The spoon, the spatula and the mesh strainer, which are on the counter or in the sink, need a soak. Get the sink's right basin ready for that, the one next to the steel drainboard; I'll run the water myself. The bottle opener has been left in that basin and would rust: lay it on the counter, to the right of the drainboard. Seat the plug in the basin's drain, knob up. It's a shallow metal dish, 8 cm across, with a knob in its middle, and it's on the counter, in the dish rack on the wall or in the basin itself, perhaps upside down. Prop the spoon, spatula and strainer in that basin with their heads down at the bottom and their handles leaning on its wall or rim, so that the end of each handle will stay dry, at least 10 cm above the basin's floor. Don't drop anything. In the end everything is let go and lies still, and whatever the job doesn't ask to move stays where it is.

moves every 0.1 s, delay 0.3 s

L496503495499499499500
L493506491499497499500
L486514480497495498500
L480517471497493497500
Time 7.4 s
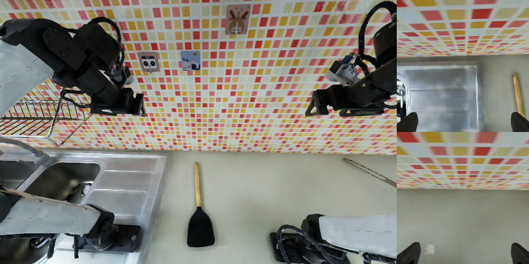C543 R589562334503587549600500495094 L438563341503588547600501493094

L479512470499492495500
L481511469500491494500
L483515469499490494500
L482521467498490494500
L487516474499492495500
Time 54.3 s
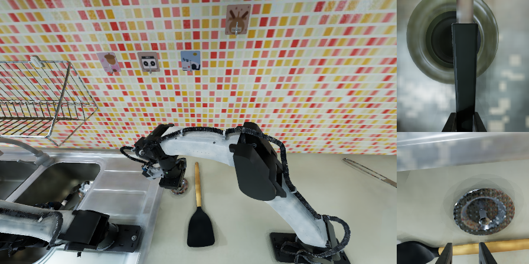C543 R474627310508600497516502599027 L343674282501597526600499497016

R496487501501500504500 L505477500
R496491501 L504479500
R497496500 L504481500
R498499500 L504484500
L504485499
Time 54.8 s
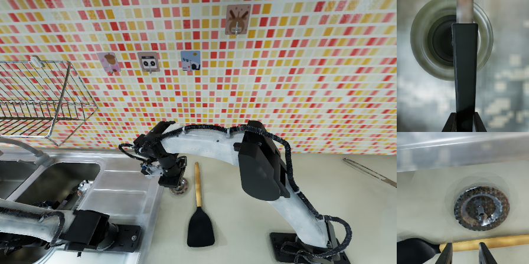C543 R474624310505600498516501599027 L343671282502597526600499497016

L503485500
L503485500
L503485500
L503485500
L503485500
L502487500
L504490500
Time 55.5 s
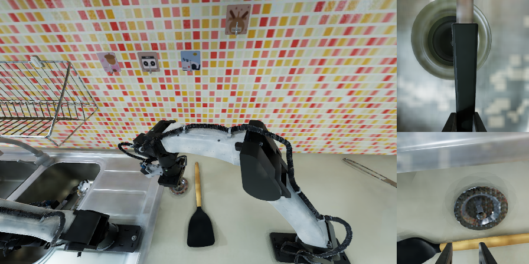C543 R473624310504600498516501599027 L343670282503597526600498497016

L504491500
L503491500
L503491500
L503491500
L503491500
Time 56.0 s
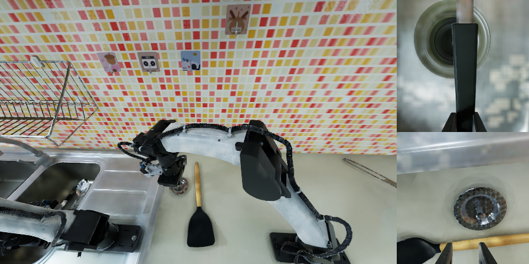C543 R473623310504600499516501599027 L343669282502597526600498497016

L503491500
L502492500
L502495500
L502498500
L502500500
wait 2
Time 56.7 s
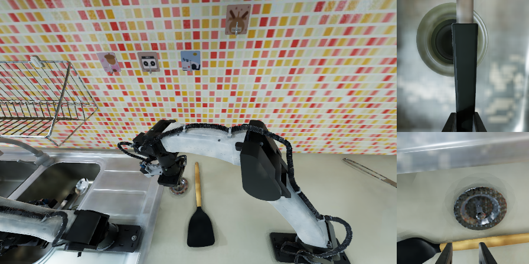C543 R473623310504600499516501599027 L343667282502597526600499497016

hold
L501497499499498499490
L501495498498496498490
L502489495496491496490
L502485492494486494490
L502479491492481492490
L502475490490478490490
L501472491489476489490
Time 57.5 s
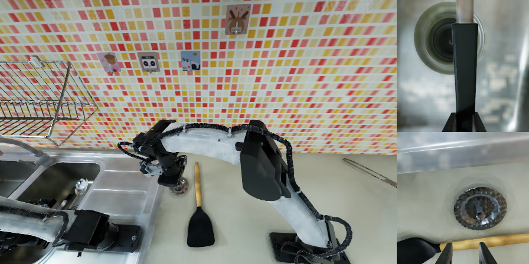C543 R473623310504600499516501599027 L345665281504597524600496501016

L502471492488475489490
L506471494488474489490
L509471495488474488490
L510470495487474488490
L509470494487474489490
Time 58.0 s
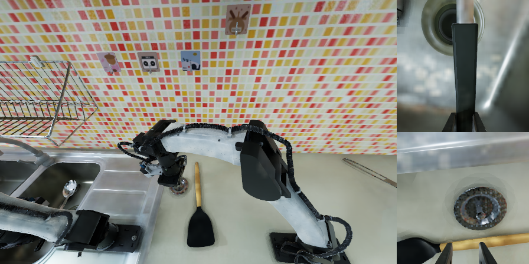C543 R473623310504600499516501599027 L346656278510598516595486527016

L510471495486474489490
L512471494486474489490
L513474495486474489490
L515475495486474489490
L515479495486474489490
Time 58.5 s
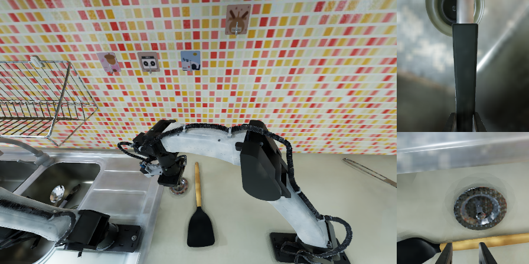C543 R473623310504600499516501599027 L350646277521597508580478556016

L515481495486474489490
L514485495486474489490
L512487496486475489490
L508491496486475490490
L506494496485474490490
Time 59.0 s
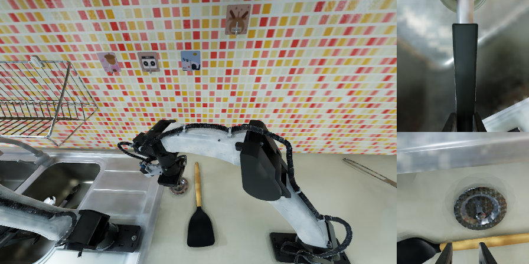C543 R473623310504600499516501599027 L356640276533594504555478581016

L501499497485474490490
L499503497486473489490
L496508497487475490490
L496509497488478491490
L496508498490482492490
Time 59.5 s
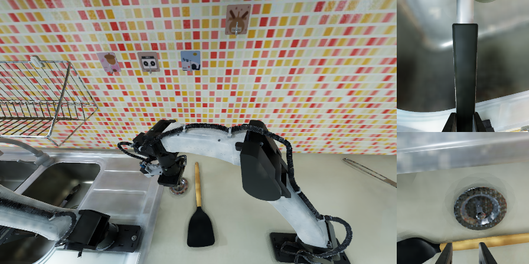C543 R473623310504600499516501599027 L358636276540591503525486596016

L497509497492486493490
L498511497493489494490
L499511497495492494490
L499511497496494495490
L498511497497496496490
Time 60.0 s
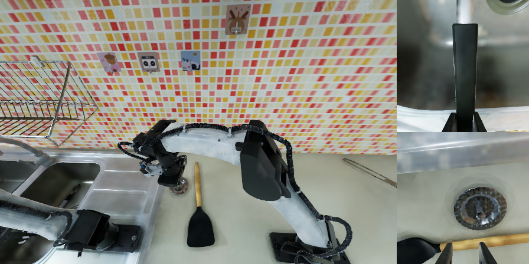C543 R473623310504600499516501599027 L356638276544590503503495600016

L498510497497497496490
L498509497498498496490
L498509497498498497490
L498508497498499497490
L498507497498499497490
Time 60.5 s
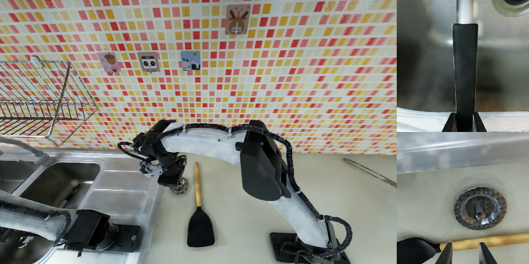C543 R473623310504600499516501599027 L356639276546589503498498600016

L498508497498499497490
L498507497498499497490
L498507497498499497490
L498507497498499497490
L498507497498499497490
L498507497498499497490
L499506497499499497490
L500504498
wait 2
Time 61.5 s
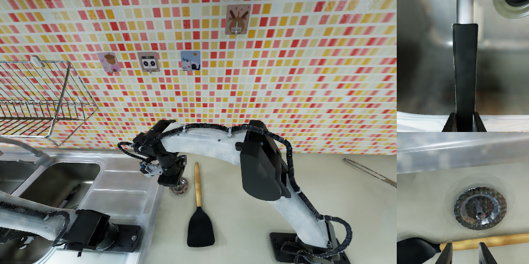C543 R473623310504600499516501599027 L356641276547588503497498600016

hold
L501501500
L501502500
L501505500500500500490
L501508500500500501490
L501512500500500502490
L501517500500500503490
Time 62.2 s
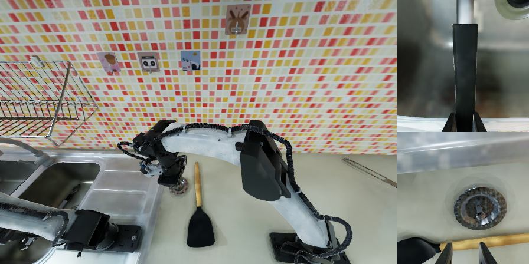C543 R473623310504600499516501599027 L355641275548588503496498600016

L502521501500500504490
L502522501500500504490
L500522501500500505490
L499521501500500505490
L499520501500501506490
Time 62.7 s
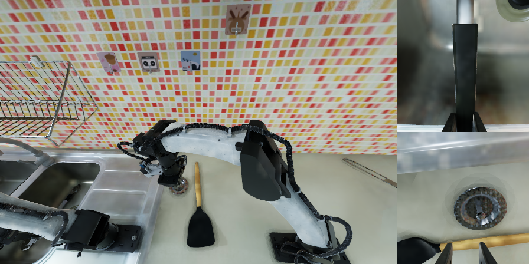C543 R473623310504600499516501599027 L356644275547588503496499600016

L500518501500501506490
L501517501500501506490
L500515501500501507490
L501515501500501507490
L500515501499500508490
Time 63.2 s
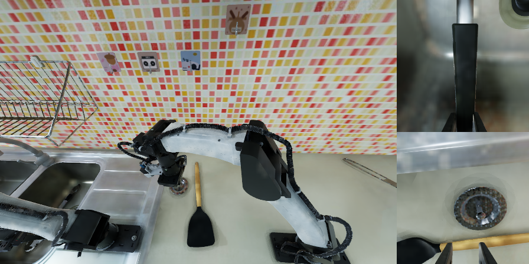C543 R473623310504600499516501599027 L357649275544589503496498600016

L499513501499500508490
L497512500499500509490
L496510500499500509490
L496509500499500509490
L497506500499500508490
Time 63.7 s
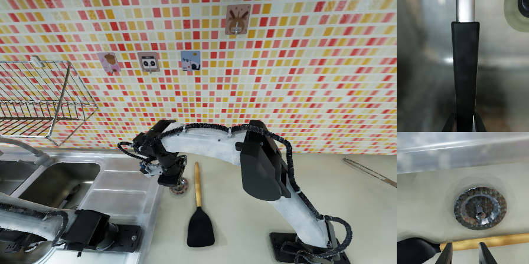C543 R473623310504600499516501599027 L359654275542591503496498600017

L498503500499501507490
L499501500499501505490
L499499500499501504490
L499499500499501504490
L499499500500501504490
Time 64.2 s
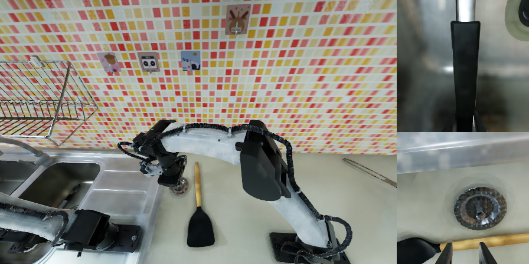C543 R473623310504600499516501599027 L359657275538592503495498600017

L499499500499501504519
L499499500499501504519
L499499500500501504517
L498499500500501505500
L498499500500501505500
L498499501500501505500
L496498501500501505500
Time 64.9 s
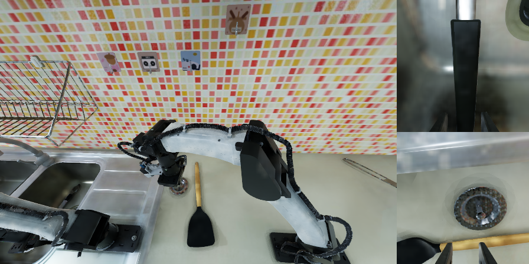C543 R473623310504600499516501599027 L359657275538592503495498600034

L495498501500501506500
L494496500500501506500
L493493500500501506500
L490484500500501506500
L486475501500501506500
L481468504499498507500
L478465507499495507500
L478474513499489508500
L480483520499484508500
